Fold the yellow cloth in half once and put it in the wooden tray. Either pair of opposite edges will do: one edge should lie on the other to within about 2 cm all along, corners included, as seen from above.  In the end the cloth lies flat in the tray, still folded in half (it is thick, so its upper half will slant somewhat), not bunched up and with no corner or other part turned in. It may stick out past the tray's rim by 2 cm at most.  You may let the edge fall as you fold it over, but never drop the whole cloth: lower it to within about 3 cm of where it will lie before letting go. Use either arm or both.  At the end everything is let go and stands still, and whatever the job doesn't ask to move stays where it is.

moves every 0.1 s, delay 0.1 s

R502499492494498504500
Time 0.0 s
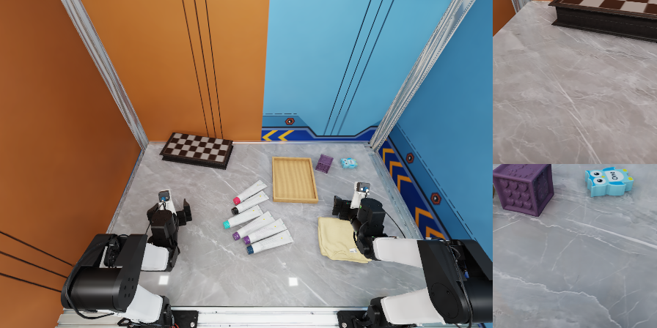C550 R600684360515543589599498484096 L433684356477533591597508521096

R503497485488496509500
R505493479484494512494
R503490478483493515494
R499497475479491517493
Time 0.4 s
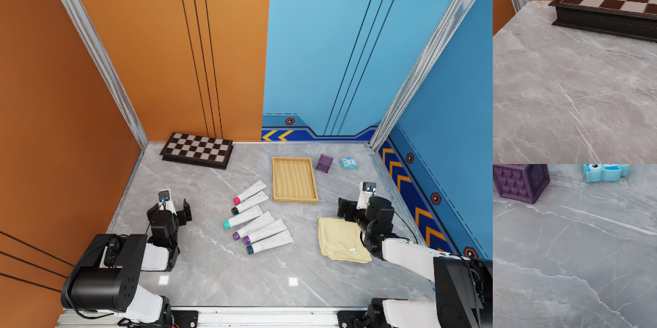C550 R604681356510552585599504486091 L433684356477533591597508521096

R495506470476490518500
R493508467475489518494
R492505466476489517495
R493503466477489517494
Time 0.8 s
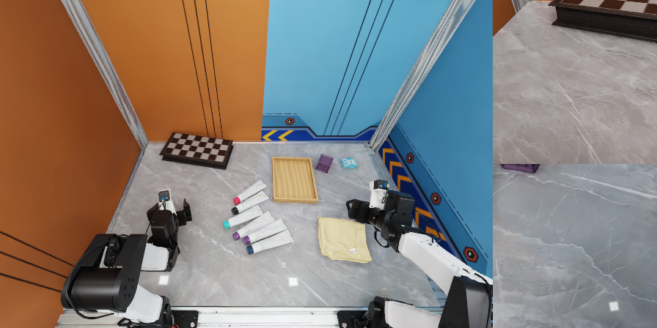C550 R606681348496570572598518488084 L433684356477533591597508521096

R493502467478488517500
R493504467478488518495
R491509466477488519500
R490510464477488519494
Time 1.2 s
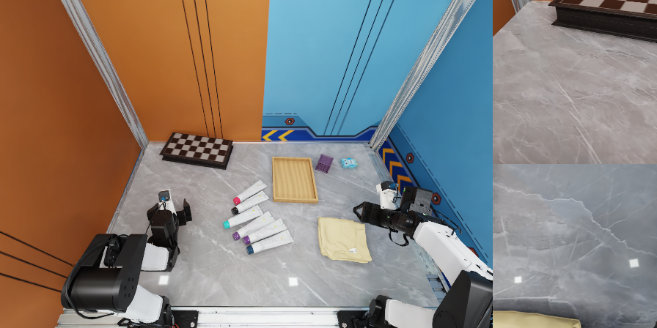C550 R609682341481581556595530490078 L433684356477533591597508521096

R490509464478488519500
R489504473485490514500
R490502475486491514500
R490500476487492513500
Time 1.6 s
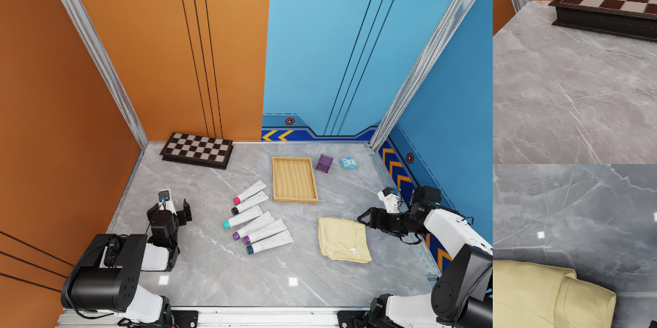C550 R608685334466586539591540490074 L433684356477533591597508521096

R494500479488493513500
R493499483491494511500
R491498484492495510493
R492496486493495510493
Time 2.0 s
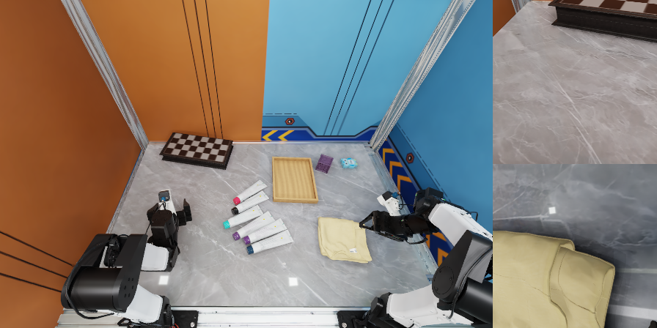C550 R609687330459586529588546490071 L433684356477533591597508521096

R494496486492496510500
R495497486492496510500
R494497485492496510500
R493496486493496509500
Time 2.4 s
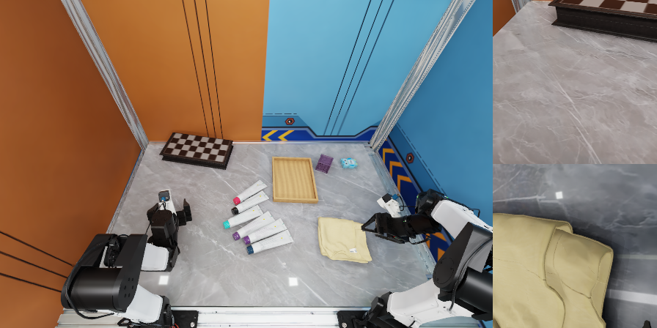C550 R610688327454586522586549489067 L433684356477533591597508521096

R492495490495497508500
R492494492496498507500
R492493494497499506500
R493493495498499506500
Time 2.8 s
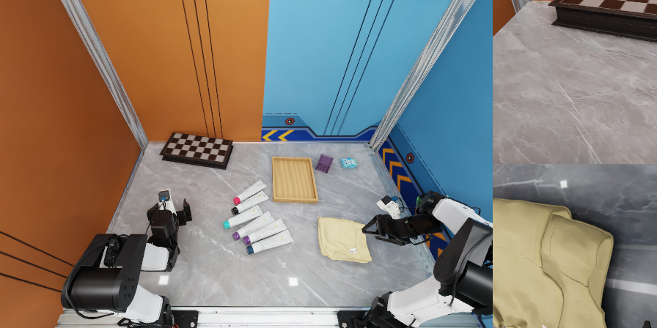C550 R610688326451585518585551489067 L433684356477533591597508521096

R493494495498500505500
R494495496498500505500
R495497497498500504500
R497498498
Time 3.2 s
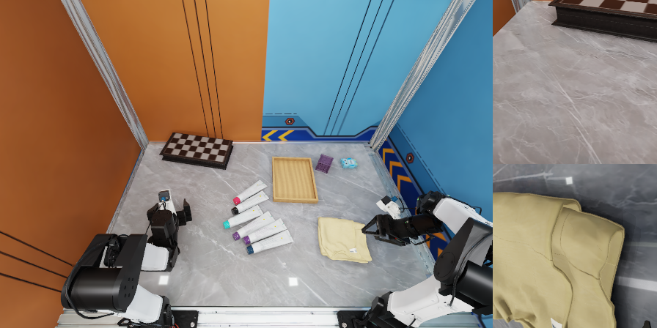C550 R608686325448584517583554489067 L433684356477533591597508521096

hold
hold
hold
hold
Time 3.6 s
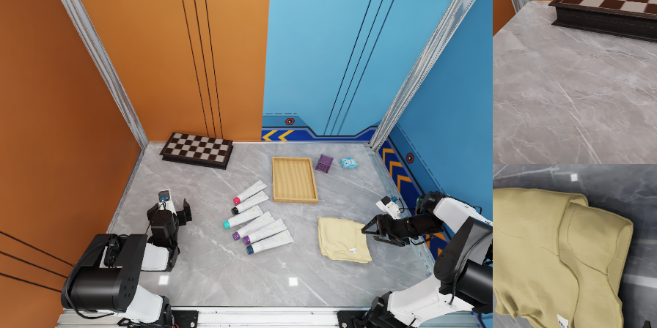C550 R608686325447583516583555488067 L433684356477533591597508521096

hold
R499503501
R498505501
R497507502501501499500
R495509502
R494511501
R494510502
R494510503
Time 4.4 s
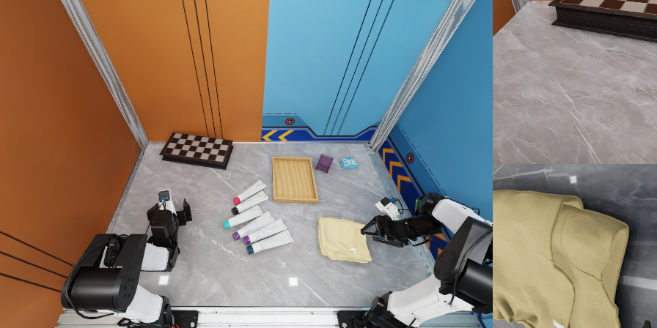C550 R608688325447583517583555488067 L433684356477533591597508521096

R493511503
R494511502
R494512501
R495513501
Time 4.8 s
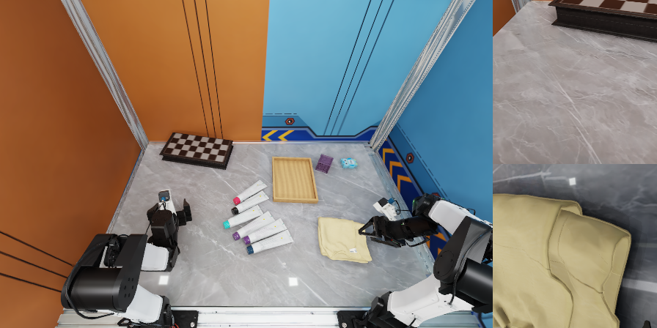C550 R607690326448583518583555488067 L433684356477533591597508521096

R495513500499501499500
R496513500
R496513500
R497513501
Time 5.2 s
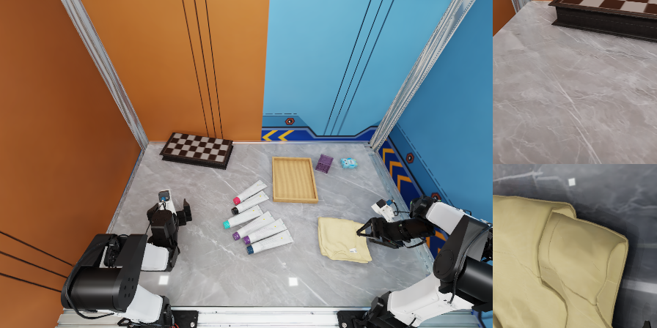C550 R606693326448583519583554488067 L433684356477533591597508521096

R497514500
R497514500
R497513499
R497513499
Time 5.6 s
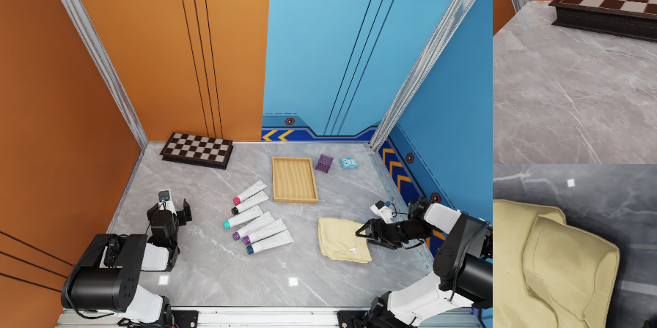C550 R606695326448583519583554488067 L433684356477533591597508521096

R497515499
R500500500500500500500
hold
hold
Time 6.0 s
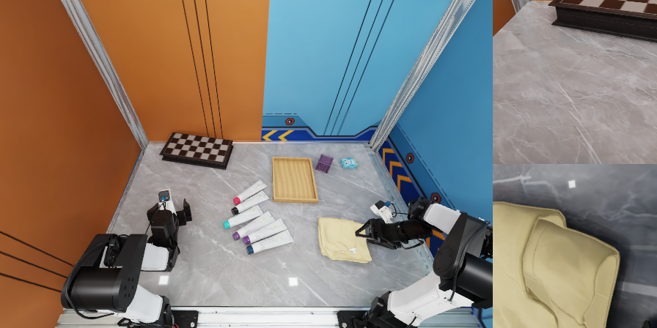C550 R606695326448583519583555488067 L433684356477533591597508521096

hold
R498505501500499500478
R498509501500499500478
R498512501500500500466
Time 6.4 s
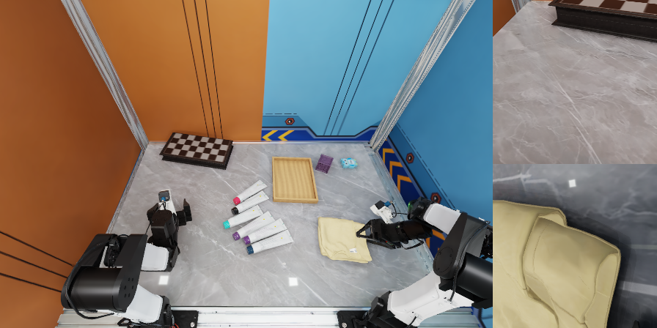C550 R606695326447583519582555487046 L433684356477533591597508521096

R498513501501500499477
R497513500501500499488
R497513499500500499476
R497515499499500499477
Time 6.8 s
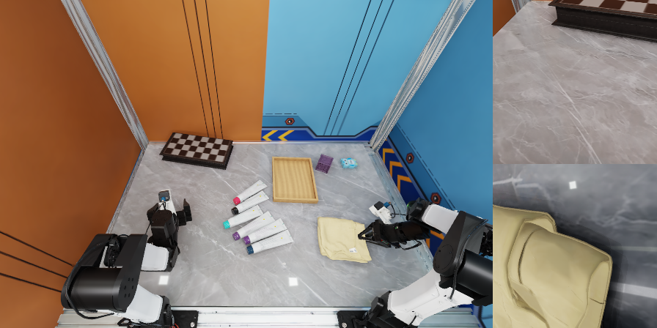C550 R606697326447583520582555488014 L433684356477533591597508521096

R497516498499500499487
R497513498499500499489
R498512498498500499489
R499512497498500498489
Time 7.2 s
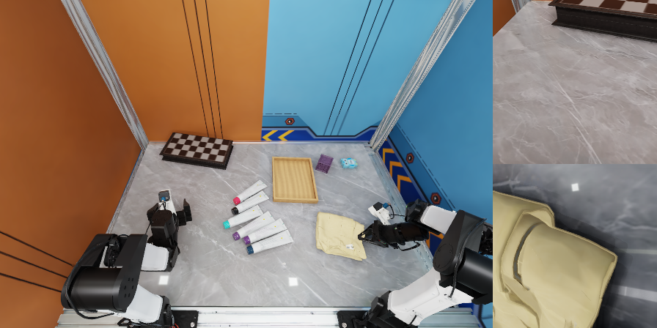C550 R606698327446582521582557489012 L433684356477533591597508521096

R499512497498500498490
R499511497498500497490
R499511497497500497490
R500511497497499497490
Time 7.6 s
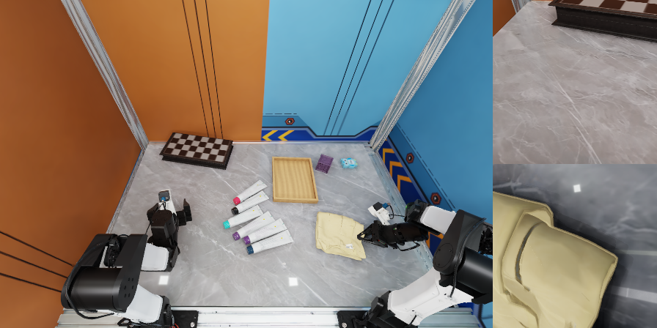C550 R605699327446581522581557488012 L433684356477533591597508521096

R501511496497499497490
R501511496497499497490
R501511496497499497490
R497491497497499497490
R493472498498498497490
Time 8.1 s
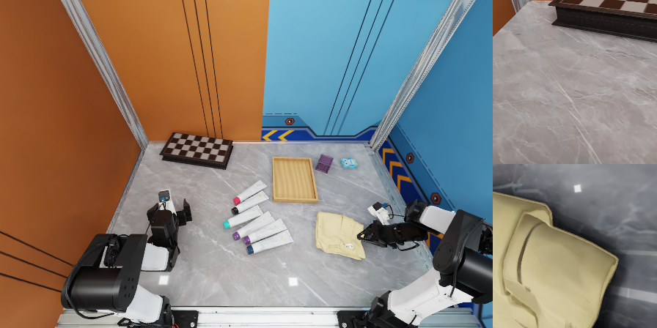C550 R605699327446581522581557488012 L433684356477533591597508521096

R490451501499497497490
R490434505501497497490
R490428510502497498492
R488430510500497499492
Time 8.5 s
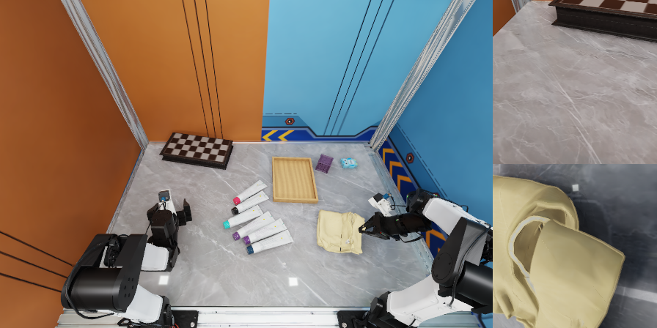C550 R603685330447582521583555494010 L433684356477533591597508521096

R485438516499495500492
R484443522500494501492
R486459529500494501492
R488475531499494502492
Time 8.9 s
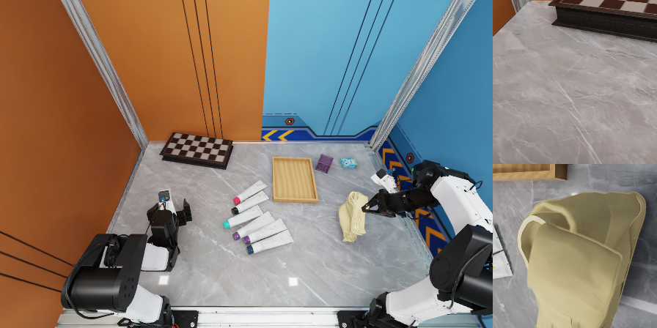C550 R600665340448582523585552504010 L433684356477533591597508521096

R489485531499495502492
R489490534501495502492
R489491538503496502492
R490493541503496502492
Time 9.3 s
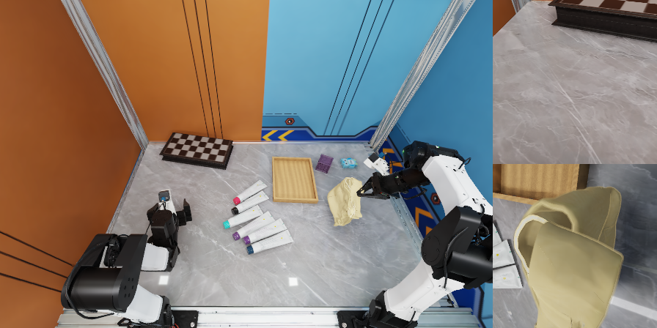C550 R598662352447582519585552510010 L433684356477533591597508521096

R492494530502497502492
R492498530502498502492
R491500532502498502492
R490501538503498502492
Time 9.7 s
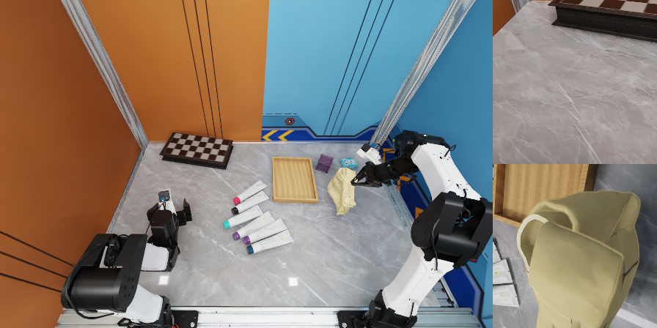C550 R597662364446582519584551515010 L433684356477533591597508521096

R491501531502498502492
R492501525
R493499521
R493498520
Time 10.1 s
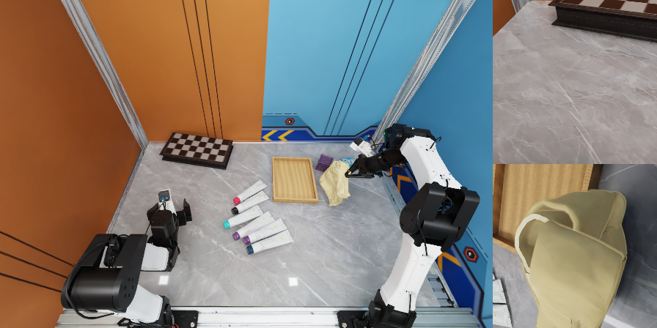C550 R595665374446582519584551518010 L433684356477533591597508521096

R492500516
R493500513
R493499511
R494497510
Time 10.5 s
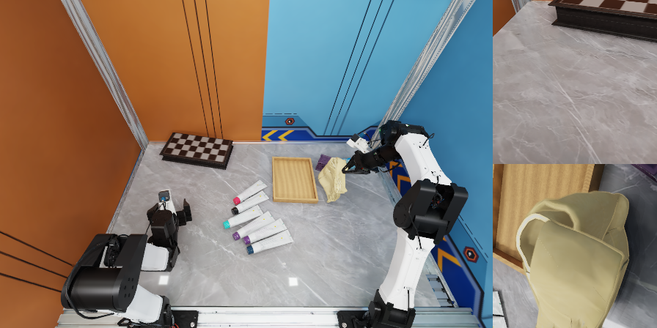C550 R595666379446582519584551518010 L433684356477533591597508521096

R494497510
R494498510
R494498510501500502492
R494498506
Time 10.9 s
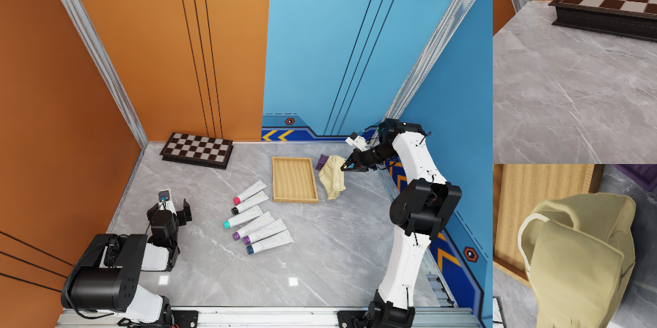C550 R594667382446582519584551518010 L433684356477533591597508521096

R494497503
R494496502
R495495502
R495495502
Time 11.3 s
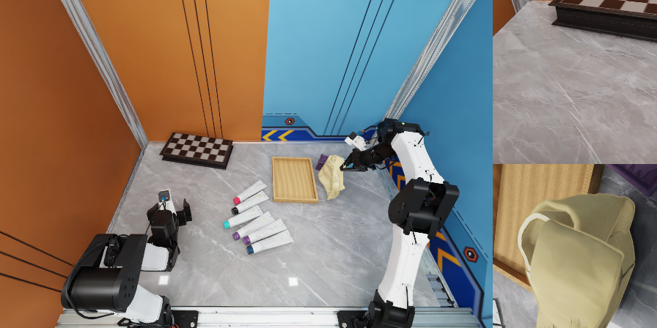C550 R594667382446582519584551518010 L433684356477533591597508521096

R495495502
R495496502
R497497502
R498498501
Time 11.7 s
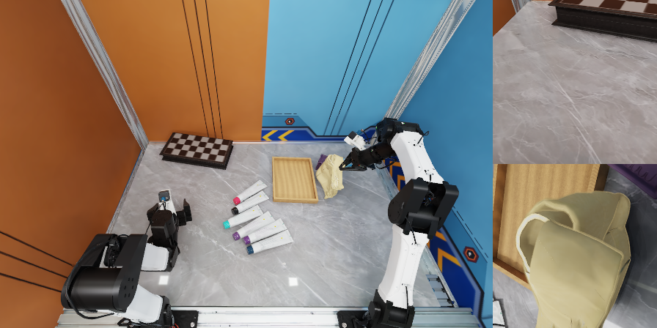C550 R593667382445581519583552518010 L433684356477533591597508521096

hold
hold
hold
hold
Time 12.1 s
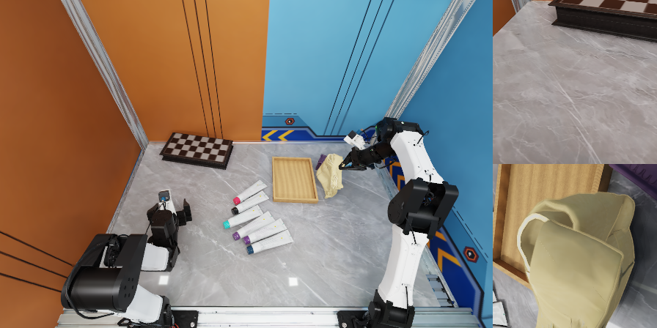C550 R593666382444581520583553518010 L433684356477533591597508521096

hold
hold
hold
hold
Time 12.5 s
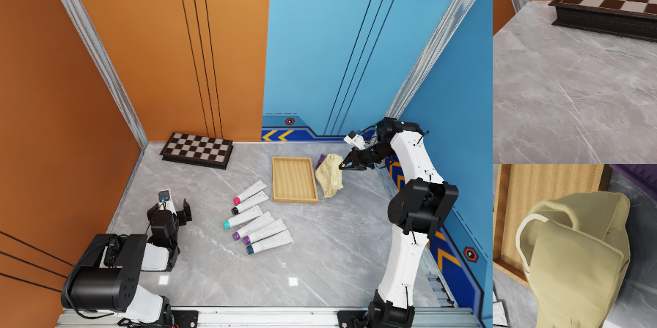C550 R593666382444581520583553518010 L433684356477533591597508521096

hold
hold
hold
hold
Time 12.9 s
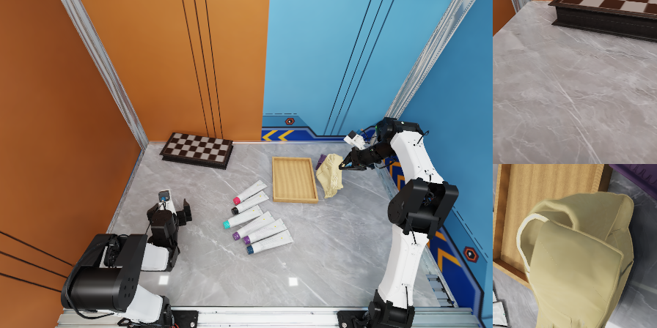C550 R593666382444581520583553518010 L433684356477533591597508521096

hold
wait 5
R486504502498500501492
R472508504496501502492
R472509504496500502492
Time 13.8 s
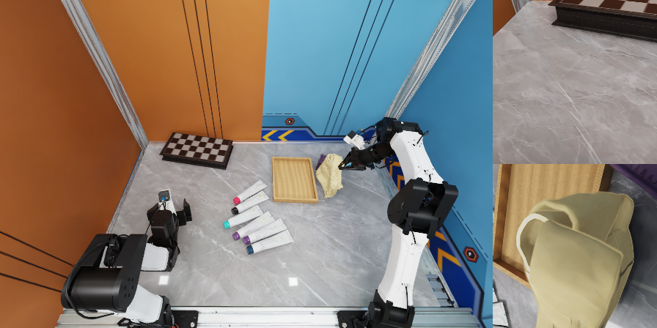C550 R590666383444581519583553518010 L433684356477533591597508521096

R467513507495501501492
R468515511495502501492
R476514511496502500492
R473514514497502500492
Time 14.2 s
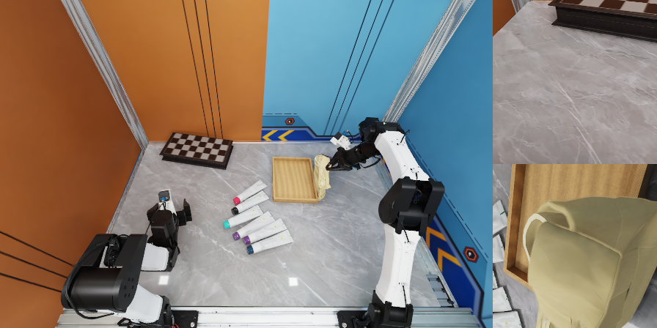C550 R578670384443581514582555516010 L433684356477533591597508521096

R472513517
R478510516
R474513516
R472515516
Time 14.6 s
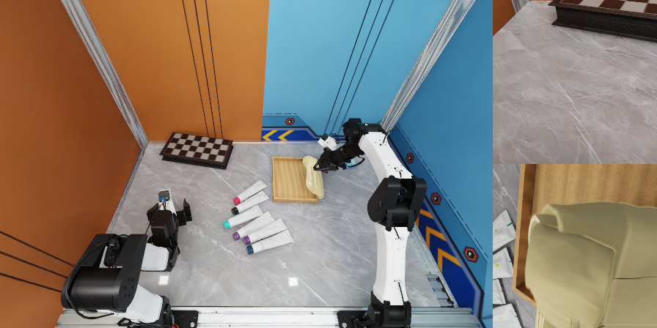C550 R569674387442580512581557514010 L433684356477533591597508521096

R477513516502502498492
R474515515502502497492
R472517516502502497492
R479513514502502497492
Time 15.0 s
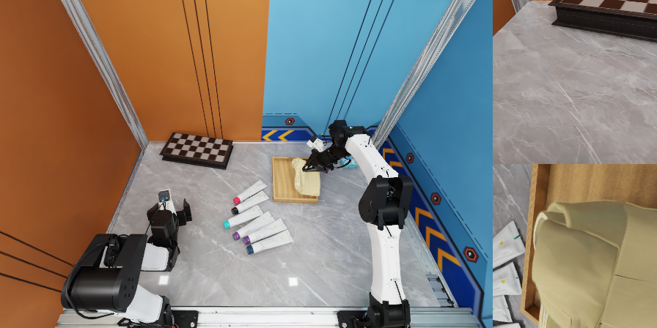C550 R560678390442580511581557514010 L433684356477533591597508521096

R476515514501502497492
R475515512501503497492
R481510512502503497492
R487505509502502498492
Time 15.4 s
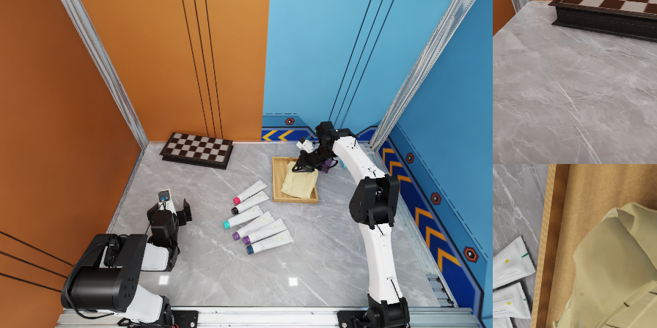C550 R550683392442581511581557514010 L433684356477533591597508521096

R507501508502502500492
R523499507502503501492
R533502505500502504492
R539505503499501505492
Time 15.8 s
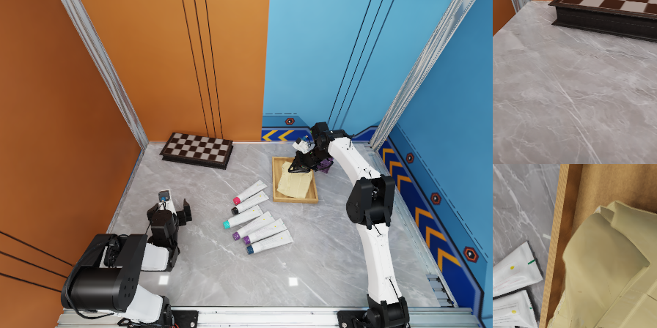C550 R549684392441580511581558513010 L433684356477533591597508521096

R533501503500500505492
R525506500499499504492
R517511498498497503492
R513514497497497503492
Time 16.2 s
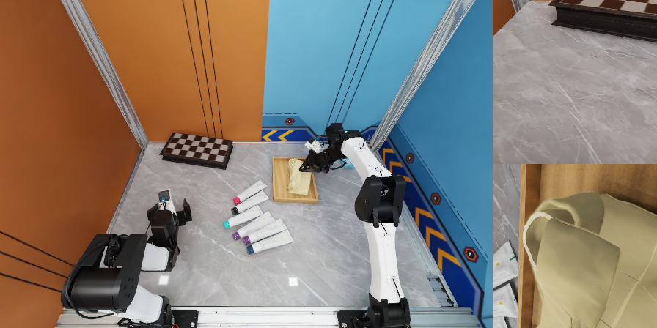C550 R561684394438577512578562510010 L433684356477533591597508521096

R512513498498497503492
R510510498498498502492
R511508500
R510509500
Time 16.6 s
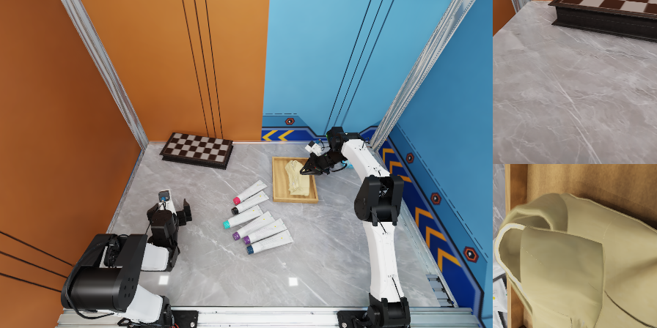C550 R561688393435576509576564510010 L433684356477533591597508521096

R509511500499499501492
R509513500
R508513500
R508510500
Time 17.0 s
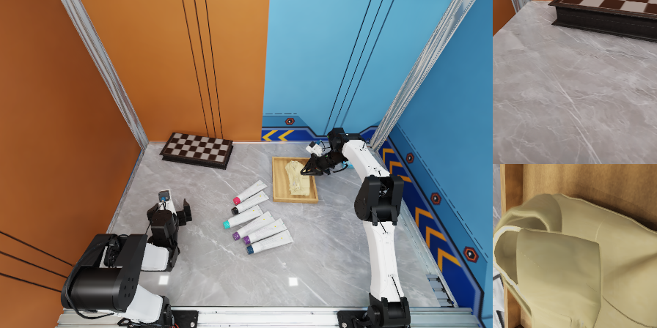C550 R562689393434575508575565510010 L433684356477533591597508521096

R507508500
R507508500
R507508500
R507508500
